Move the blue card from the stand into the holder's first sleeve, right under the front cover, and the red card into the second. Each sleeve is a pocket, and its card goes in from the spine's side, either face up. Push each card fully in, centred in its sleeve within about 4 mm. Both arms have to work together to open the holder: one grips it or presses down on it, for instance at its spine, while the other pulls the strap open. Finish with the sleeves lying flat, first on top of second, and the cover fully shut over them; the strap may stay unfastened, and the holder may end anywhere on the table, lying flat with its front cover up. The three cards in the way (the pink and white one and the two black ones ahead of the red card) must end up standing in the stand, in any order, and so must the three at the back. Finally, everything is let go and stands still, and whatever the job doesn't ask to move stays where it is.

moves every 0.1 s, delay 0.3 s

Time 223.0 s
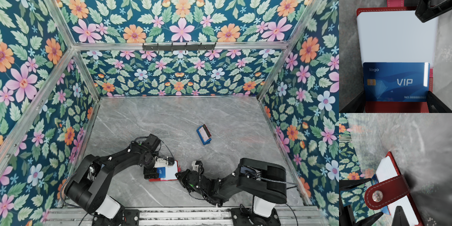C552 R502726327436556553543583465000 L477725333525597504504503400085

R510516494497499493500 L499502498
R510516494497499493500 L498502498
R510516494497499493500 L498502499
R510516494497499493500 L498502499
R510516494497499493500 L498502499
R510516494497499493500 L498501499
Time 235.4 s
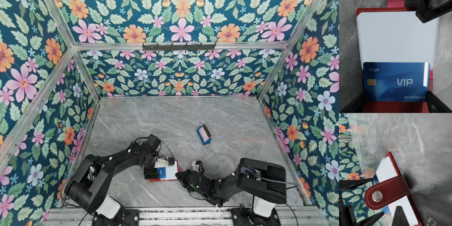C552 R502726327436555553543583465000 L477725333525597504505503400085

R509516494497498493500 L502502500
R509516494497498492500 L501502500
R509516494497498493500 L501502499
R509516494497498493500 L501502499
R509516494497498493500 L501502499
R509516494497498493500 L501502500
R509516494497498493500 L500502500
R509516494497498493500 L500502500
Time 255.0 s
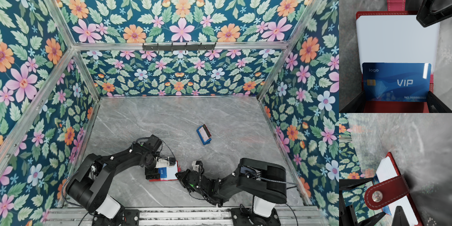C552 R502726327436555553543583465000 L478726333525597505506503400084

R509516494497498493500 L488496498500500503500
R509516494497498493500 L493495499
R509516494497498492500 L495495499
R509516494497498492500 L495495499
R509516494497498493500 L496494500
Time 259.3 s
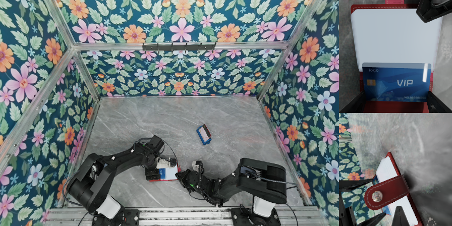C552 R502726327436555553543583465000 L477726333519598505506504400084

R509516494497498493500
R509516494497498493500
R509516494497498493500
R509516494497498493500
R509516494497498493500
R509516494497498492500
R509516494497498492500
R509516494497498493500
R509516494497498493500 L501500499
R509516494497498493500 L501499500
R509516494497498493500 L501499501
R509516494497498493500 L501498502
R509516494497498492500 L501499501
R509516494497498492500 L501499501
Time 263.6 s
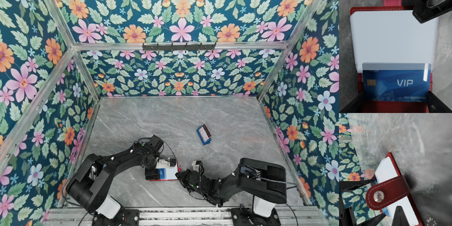C552 R502726327436555554543583465000 L477726332521598504505503400084

R509516494497498493500 L486504499499498505500
R509516493497498493500 L487505499499498505500
R509516493497498493500 L489505498499498505500
R509516493497498492500 L490505498499498505500
R509516494497498493500 L490505498498498505500
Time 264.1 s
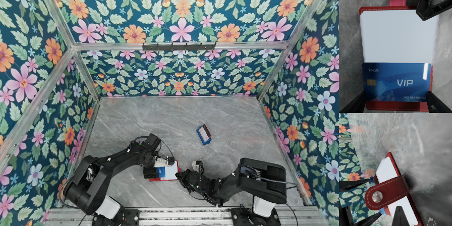C552 R502726327436555554543583465000 L476724334523597505505504400084

R509516494497498493500 L490505498498498505500
R509516493497498493500 L491505498499498504500
R509516493497498492500 L492504499499498504500
R509516494497498492500 L494504499500499503500
R509516493497498493500 L495504499
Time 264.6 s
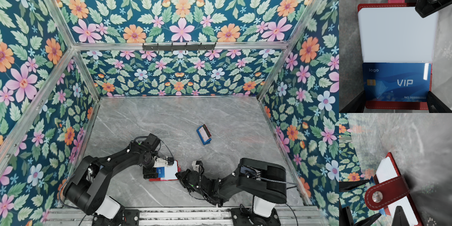C552 R502726327436555554543583465000 L475724333522597505505503400084

R509516494497498493500 L497503499
R509516494497498493500 L498503498
R509516493497498493500 L499503498
R509516493497498492500 L499503498
R509516494497498493500 L500502498
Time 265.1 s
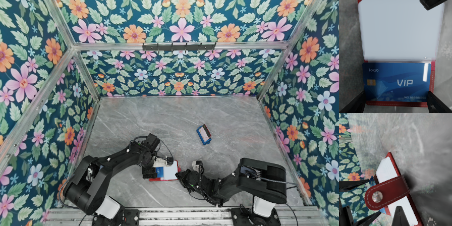C552 R502726327436555554543583465000 L474724334520598506506504400084

R509516494497498493500 L500502498
R509516494497498493500
R509516493497498493500
R509516493497498492500
R509516494497498493500
R509516494497498493500
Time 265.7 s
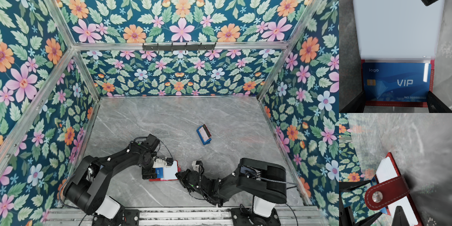C552 R502726327436555554543583465000 L473725333519598505506504400084

R509516493497498492500 L503501501
R509516493497498493500 L505502500500500501500
R509516494497498493500 L506502500
R509516493497498492500 L506502501
R509516494497498493500 L507499503
R509516494497498493500 L508498504
R509516493497498492500 L508497504
R509515493497498493500 L509497505
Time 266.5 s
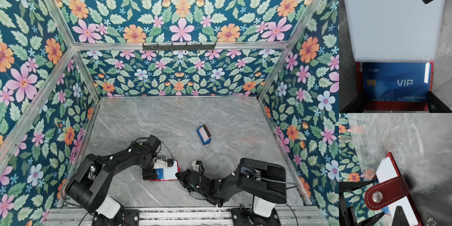C552 R502726327436555554543583465000 L474727332518598503506502400084

R509516494497498493500 L507496506
R509516494497498493500 L506495506
R509516493497498492500 L506495506
R509516493497498493500 L506494507503500500500
R509516494497498493500 L506494507503500500500
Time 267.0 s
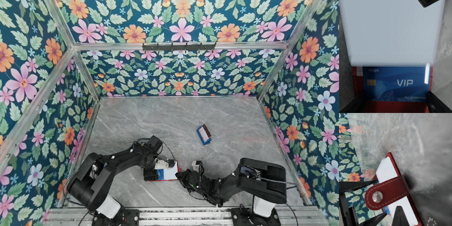C552 R502726327436555554543583465000 L475728332518598502506501400084

R509516494497498493500 L505495506
R509516494497498493500 L502497503
R509516493497498492500
R509516493497498493500
R509516493497498493500
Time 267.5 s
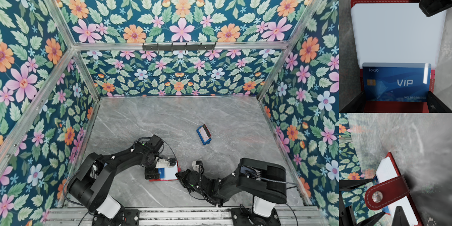C552 R502726327436555554543583465000 L476726333518598505506504400084

R509516494497498492500
R509516494497498493500 L500499499500498499500
R509516494497498493500
R509516493497498493500 L500498499500497500500
R509516493497498493500 L500498498
R509516494497498492500 L500498499
R509516494497498492500 L499498499
R509516493497498493500 L499498500
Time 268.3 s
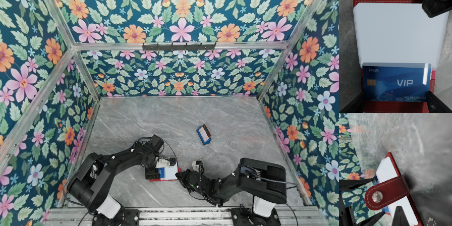C552 R502726327436555554543583465000 L476726333517598505508504400084

R509516493497498493500 L499498500
R509516493497498492500 L499499499
R509516493497498492500
R509516494497498493500 L499500498
R509516494497498493500 L498501498
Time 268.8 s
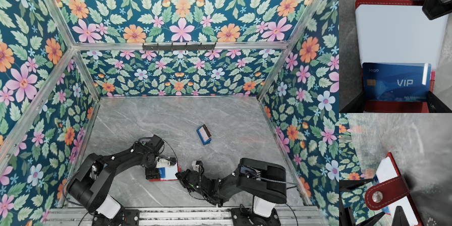C552 R502726327436555554543583465000 L477726333518598506509504401084

R509516493497498493500 L498501498
R509516493497498493500 L499501498
R509516494497498492500 L499501498
R509516493497498492500 L499501499
R509516493497498492500
R509516494497498493500
R509516494497498493500 L499501499
R509516493497498493500
R509516493497498492500
R509516493497498492500
R509516494497498493500
R509516494497498493500
R509516493497498492500
R509516493497498492500
R509516494497498492500
R509516494497498493500 L501500500499500499500
R509516493497498493500
R509516493497498493500
R509516493497498492500 L502500499
R509516493497498492500 L502500499
R509516494497498493500 L502500499
R509516494497498493500
R509516493497498493500
R509516493497498493500
R509516494497498492500
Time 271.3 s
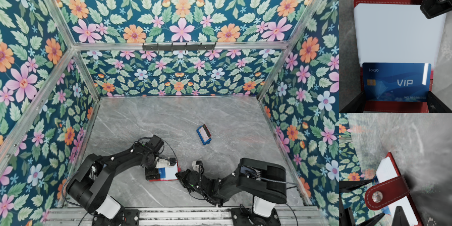C552 R502726327436555554543583465000 L477726333518598505509503400084

R509516494497498492500
R509516493497498492500 L501500500
R509516494497498493500 L502500499
R509516494497498493500 L502500499
R509516493497498493500 L503500499
R509515493497498493500 L503500499
R509516494497498492500 L502500499
R509516493497498492500
R509516493497498492500
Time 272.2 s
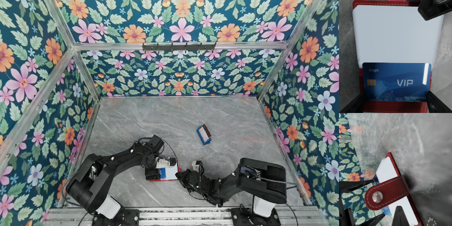C552 R502726327436555554543583465000 L477726332518598504509503400084

R509516494497498493500
R509516494497498493500
R509516493497498493500
R509516493497498493500
R509516493497498493500
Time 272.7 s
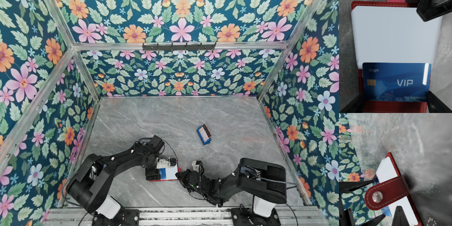C552 R502726327436555554543583465000 L477726332518598504509503400084

R509516494497498492500 L501500500
R509516493497498492500 L502500500500499500500
R509516493497498493500 L502500500
R509516494497498493500 L503500500
R509516494497498493500 L502500500
R509516493497498493500 L502500500
R509516493497498492500
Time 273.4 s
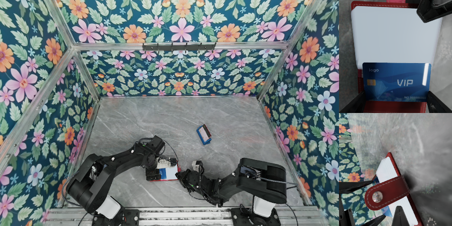C552 R502726327436555554543583465000 L477726332518598505511503401084

R509516493497498493500
R509516493497498493500
R509516494497498492500
R509516493497498493500
R509516493497498493500
R509516494497498493500 L502500501
R509516494497498493500 L503500501
R509516493497498492500 L504500502
R509516493497498492500 L505500502
R509516493497498493500 L505500501
R509516493497498493500 L505500501
